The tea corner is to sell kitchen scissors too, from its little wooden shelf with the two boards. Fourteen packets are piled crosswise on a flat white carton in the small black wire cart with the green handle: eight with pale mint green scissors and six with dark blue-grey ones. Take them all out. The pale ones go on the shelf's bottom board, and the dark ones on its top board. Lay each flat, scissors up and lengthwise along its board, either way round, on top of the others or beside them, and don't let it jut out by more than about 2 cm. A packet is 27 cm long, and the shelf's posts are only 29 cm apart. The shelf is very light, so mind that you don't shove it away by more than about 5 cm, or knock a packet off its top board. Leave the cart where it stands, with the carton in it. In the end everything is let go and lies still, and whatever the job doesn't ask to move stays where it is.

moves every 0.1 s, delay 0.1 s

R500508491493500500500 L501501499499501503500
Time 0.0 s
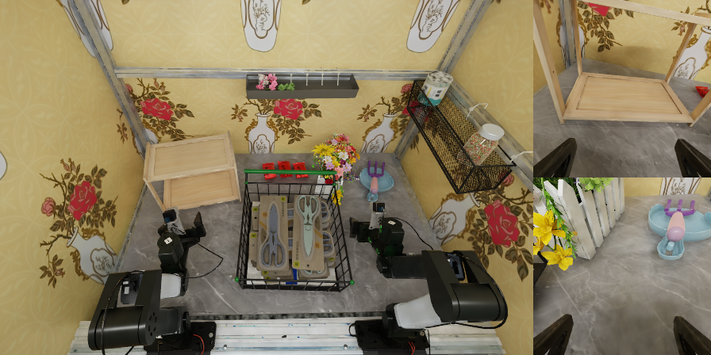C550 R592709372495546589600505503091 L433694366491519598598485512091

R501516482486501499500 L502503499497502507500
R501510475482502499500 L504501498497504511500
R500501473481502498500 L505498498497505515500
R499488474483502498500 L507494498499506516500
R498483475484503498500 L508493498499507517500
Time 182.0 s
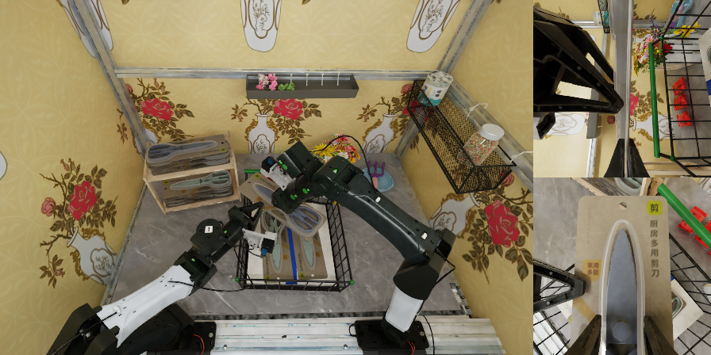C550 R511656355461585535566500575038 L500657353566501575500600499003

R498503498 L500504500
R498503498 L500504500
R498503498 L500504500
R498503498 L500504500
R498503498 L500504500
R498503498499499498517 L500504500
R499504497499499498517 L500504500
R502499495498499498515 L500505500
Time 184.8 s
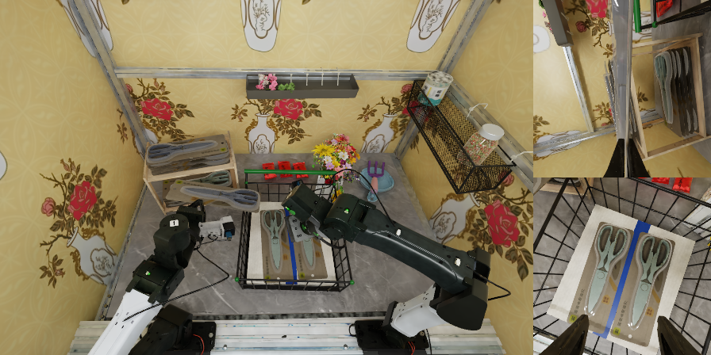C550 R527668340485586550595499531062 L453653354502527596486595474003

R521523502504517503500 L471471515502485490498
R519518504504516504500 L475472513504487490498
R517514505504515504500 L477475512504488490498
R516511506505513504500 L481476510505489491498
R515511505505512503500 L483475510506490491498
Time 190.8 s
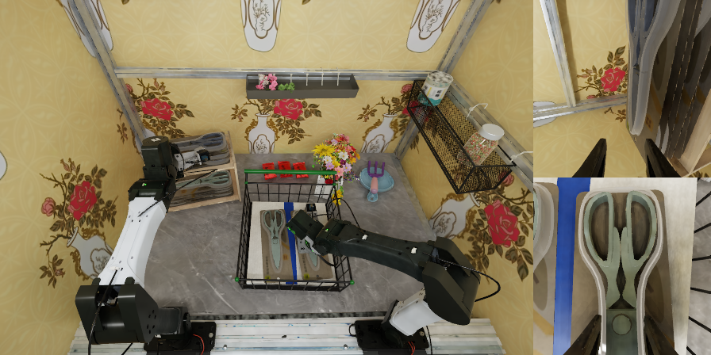C550 R539702347502588547599493508038 L430641390480536591509593465035

R479452507502481504490 L535529474499519502500
R475447508503478504490 L540527471502521502532
R473445508503476504490 L541522470503522502532
R478454505503481504490 L532520479502518502517
R478456504502481504490 L532521480501518502500
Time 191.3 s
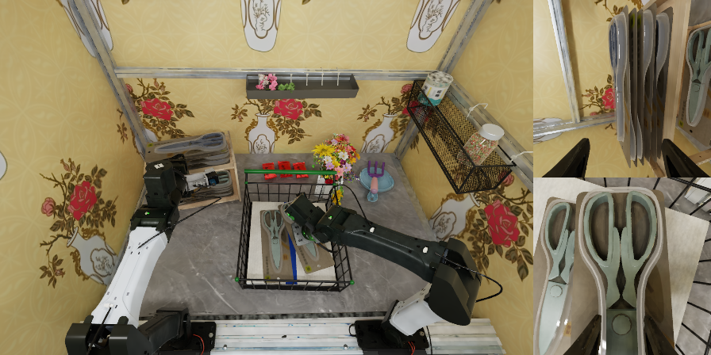C550 R531687349488588546595496532038 L443645378500528596502596472067

R477457502501480503490 L535524478502519502500
R480462502501483503490 L530527481499516502500
R477461502502483504490 L532525479500516502500
R478463501501482503490 L534523478502517502500
R481468501502485503490 L528526482499514502500
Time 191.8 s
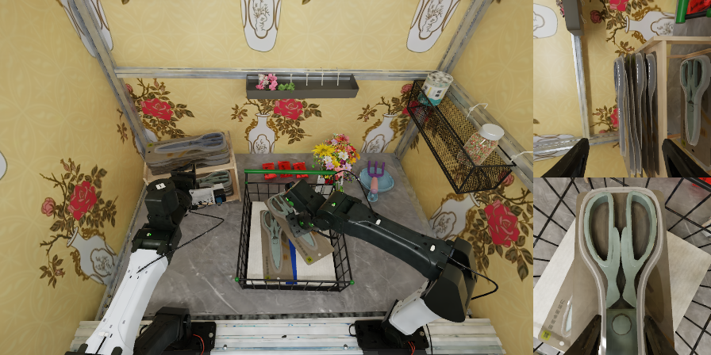C550 R524677350479589541586497551038 L454647370517520596497598481068

R481466502502486504490 L530525480500515502500
R482466501502485504490 L533524480501515501500
R484470502502489504490 L528527483499513501500
R484469502503489504490 L530526482499513501500
R484470501502488504490 L532523481501514501500
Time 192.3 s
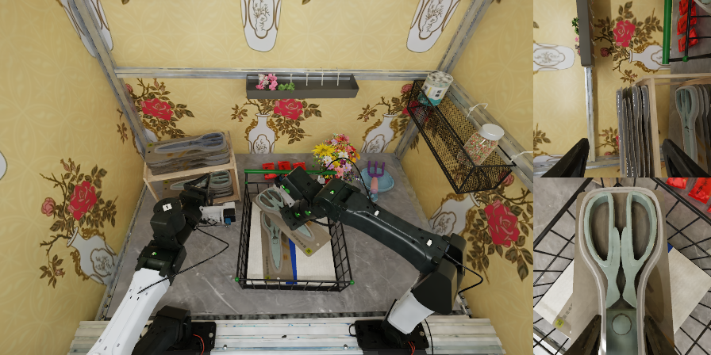C550 R520671351473589538579498561038 L463648363531512594496599488068

R486473501502491504490 L527525485499512501500
R486472501503491505490 L529525483500512501500
R487473501502491504490 L532524482501513501500
R488475501502492505490 L527525485499511501500
R487474502503492505490 L527525485499511501500
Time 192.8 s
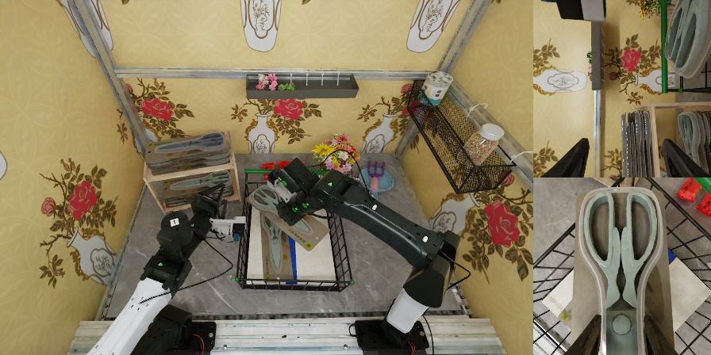C550 R515666352469589534572498569038 L476650355548504588497600497068

R489475500503492505490 L529524484500511500500
R487472501503492505490 L535528481500513500500
R486472502503492505490 L534528481500512500500
R487473503503494506490 L527525485500510500500
R489476503503495506490 L523524488499508501500
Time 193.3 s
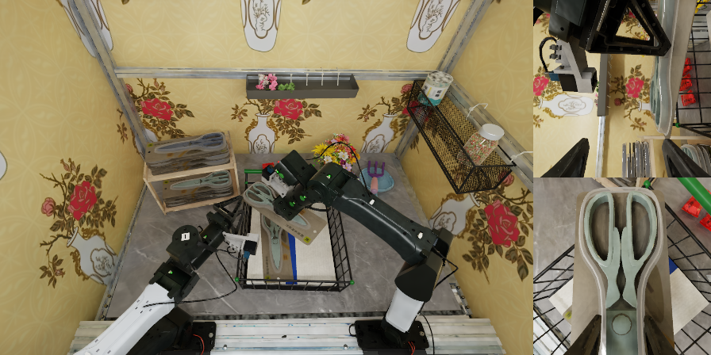C550 R512662353467588533567498574038 L489652348561497579501600503068

R492479501503497506490 L520524498497505502500
R493481501503497505490 L519524505495503503500
R494482500503498505490 L516526512494502504500
R494482500503498505490 L514522513494501504500
R494482500503498506490 L509516509496500503500
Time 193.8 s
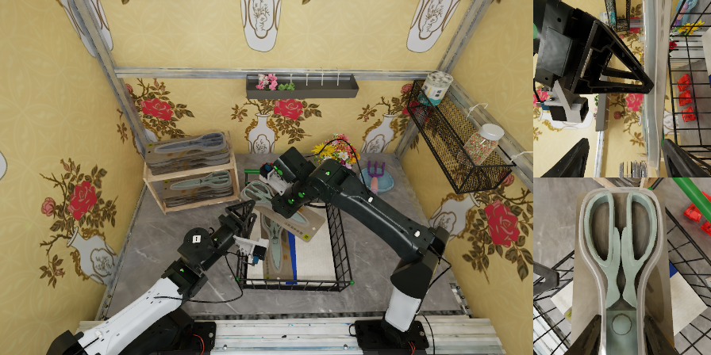C550 R512661353466589532566498575038 L496656349565499576500600501068

R494482501503498506490 L508508507497501502500
R494483501503499505490 L508507506497501502500
R496487501503499504490 L508511507496501503500
R497492500502500503490 L508514506496501504500
R499497499 L509515506496501504500
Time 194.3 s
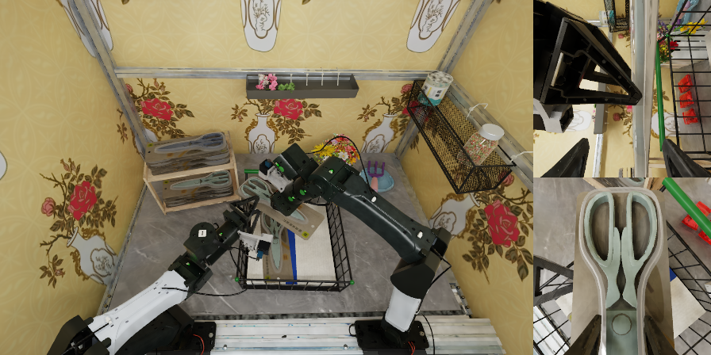C550 R511658354463587533565499576038 L498655352565498576501600502068

R499497500 L508515505496501504500
R499497500 L507514505496501503500
R500498499 L506514505496500503500
R501498499 L505514504496500504460
R501499499 L504514503496500504460
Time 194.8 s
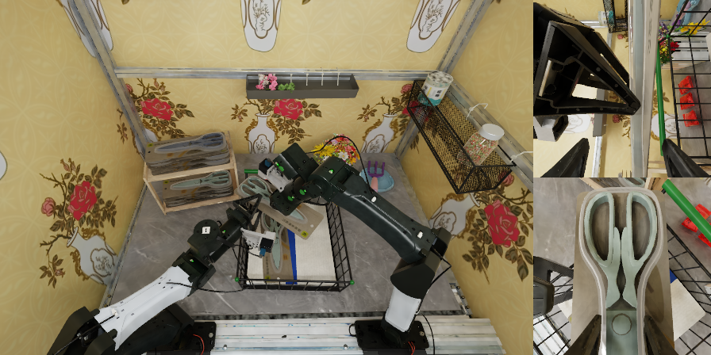C550 R510657354462586534565499576038 L499655353565498576501600502049

R501499499 L503514502496501504460
R502501499 L503513501496501503471
R502504499 L503512500497501503482
R502509499497500497490 L503510500498501503500
R502509498497500497490 L503510500497501503500
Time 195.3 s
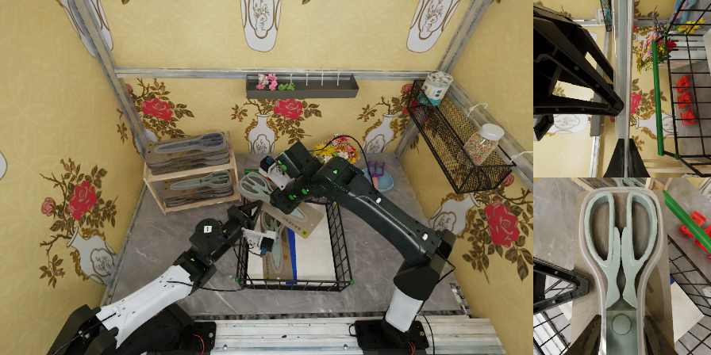C550 R510655354459584536565499576038 L499656354565500576500600500003

R502509498497500497490 L503510500497501503500
R501508498497500497490 L502510500498501503498
R501508499498500497490 L502509500498501503498
R501507500 L501508500499500503498
R500506500 L500507500499500503498
R500505499 L500506500
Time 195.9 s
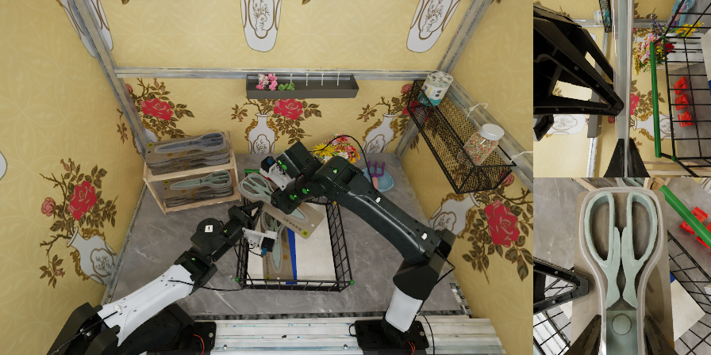C550 R511656354460585535566500575038 L500657354565501576500600499003

R500504499 L500505500
R500503499 L500505500
R500503499 L500504500
R500502499 L500503500
L500503500
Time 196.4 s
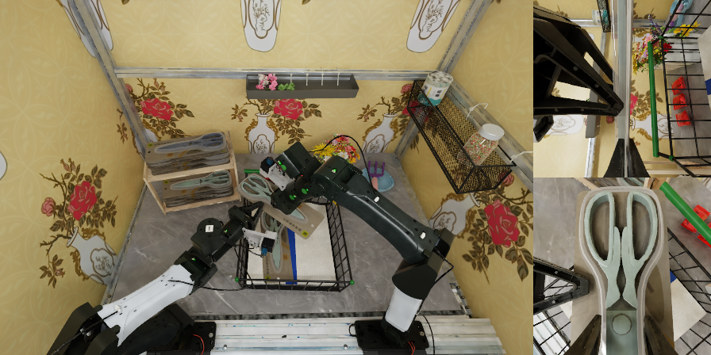C550 R511656354461585534566501575038 L500657354565502576500600498003

L500502500
hold
hold
hold
hold
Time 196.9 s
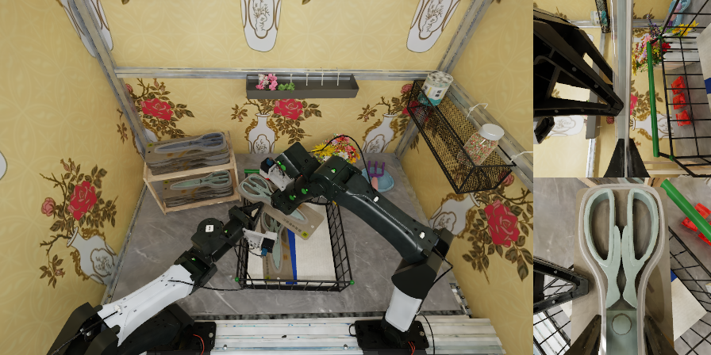C550 R511657354461586533566501575038 L500658354566502575498600499003

hold
hold
hold
R500499500501499500517
R500499500501499500517
R504495497500500500515 L500501500
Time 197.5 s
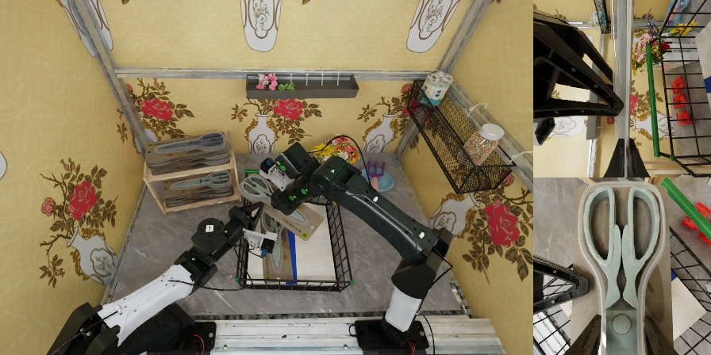C550 R511658353463587533564498576053 L500660354566506575493600498003

R508487497 L499494500499499495498
R511470499502503506500 L493491499499498493498
R510454499505505510500 L487494500498496493498
R508454501505505511500 L488493500498496493498
R507463502505510510500 L475497499496492494498
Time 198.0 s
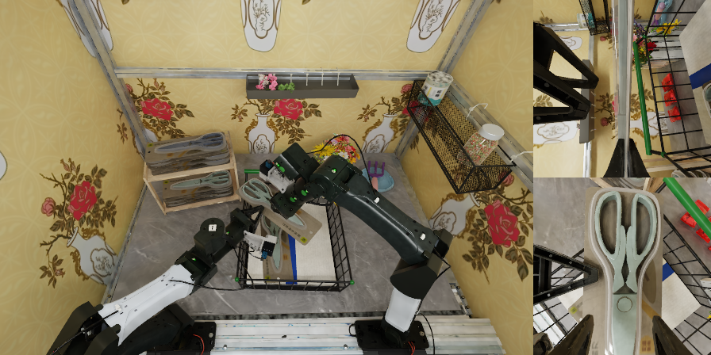C550 R512652352464586536565496576053 L499663353565510576490599495003

R507471502504515510500 L463501500494489494498
R506475501503515510500 L465502500495490494498
R505477499503517511500 L463502500495489493498
R505480498504519511500 L462503499495488493498
R504483495504521511500 L454503499495487493498
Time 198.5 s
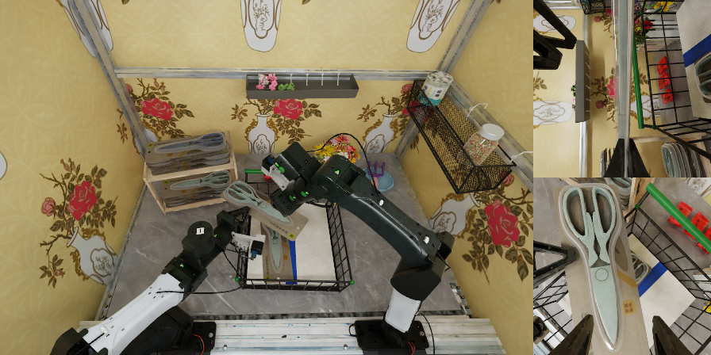C550 R513651350469585542575495566053 L484665353553513584492599489003

R502489495503522511509 L451500499496486492498
R501492497503523512509 L452501500496486492498
R501495498503523512505 L456503499496487492498
R502490501504519512500 L472503498496492493498
R501492501504519513500 L472502499497492493498
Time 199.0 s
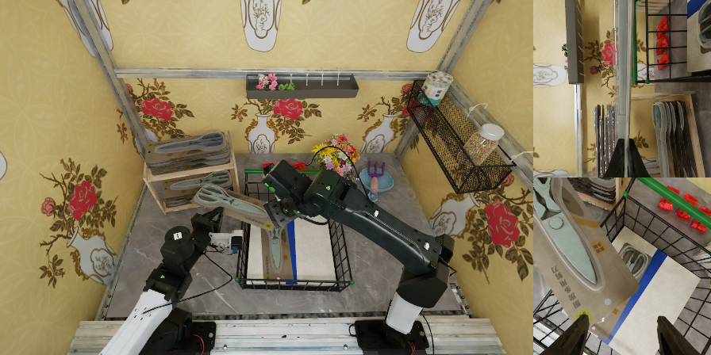C550 R512656346478585548586494550062 L466665354535515592496599485003

R501496500504520513500 L468501501499491493498
R500503496503521513500 L459499502500487492498
R500497499503517512500 L471497501501491493498
R500501500502517512500 L474497501502491493498
R500505500502517511500 L470498503502489494498
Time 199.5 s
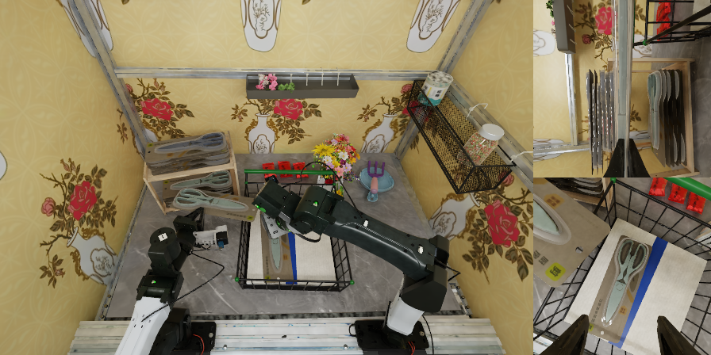C550 R511662343484584552593495537062 L453667355522517596499599483003

R500513496501517510500 L463498504502486494498
R499519494500516509500 L460502507502482495498
R499521496500517509500 L462506510502481496498
R500521498500517509500 L469512512501481497498
R499521500501516509500 L473513514502481497498
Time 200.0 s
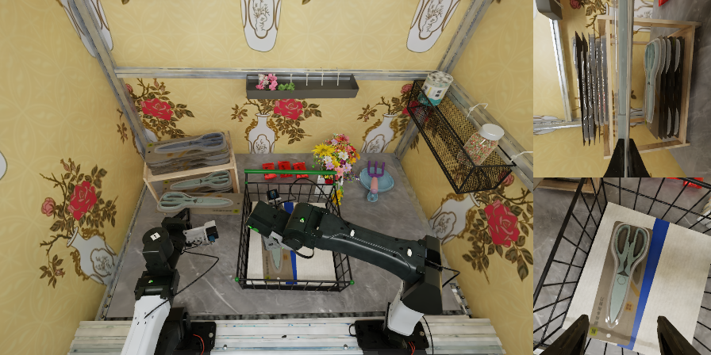C550 R511674338492585552597494525062 L440673358502523597502597477003

R499520501501514508500 L481509513503484498498
R499520502500513507500 L487505513505486498498
R499517503500511506500 L492501512506489497498
R499516503500510506500 L494498511507490497498
R499510504501509506500 L494491508508492496498
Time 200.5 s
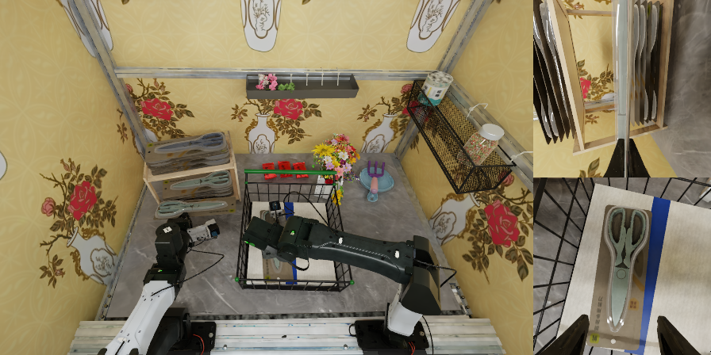C550 R512684335497586552599494515062 L436685362488533594501594467003

R499508504501508506500 L495490507508492496498
R499506505501508506500 L495491507508493495498
R501506505500507505500 L497493507508494495498
R501507505500507504500 L497493507508494495498
R501507505500507504500 L498492506508494495498
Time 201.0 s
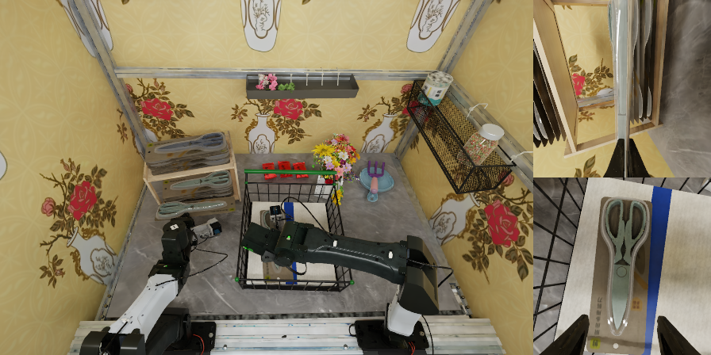C550 R511687335498586552599495512062 L436689363483535592501594465003

R501507504500507504500 L498491506508495495498
R501506504500506504500 L497491506508494495498
R501505504500506505500 L497491506508494495498
R501503505501506505500 L498490505508495495498
R501501505501506505500 L497487504509496494498
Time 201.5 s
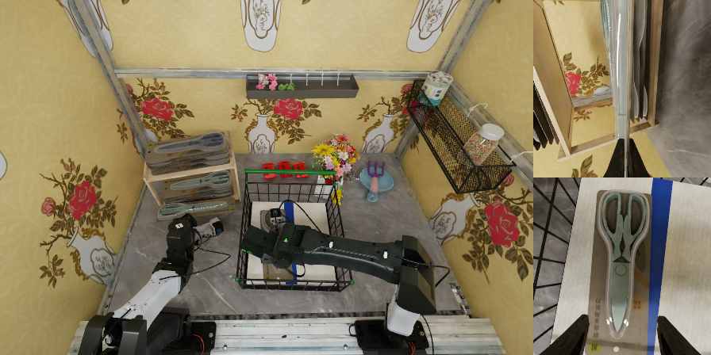C550 R512690334500586551599495510062 L436691364480536591500593463003

R500499505501505505500 L497485504509496494498
R500499505501505504500 L498485503509497494498
R501499505500505504500 L498486503509497494498
R501499506500505504500 L498486503509497494498
R502498505500504504500 L498487503508497495498
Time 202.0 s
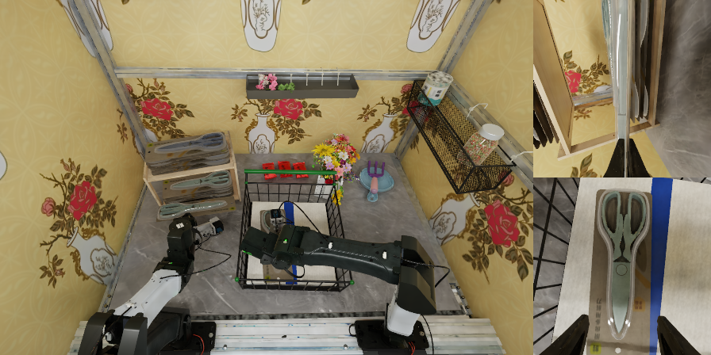C550 R511690334499586552600497508062 L436689365479533592504594467003

R501499504500503503500 L498490502506498496498
R502498503 L499493501504499498498
R501497503 L500497500
R501497502
R501497500
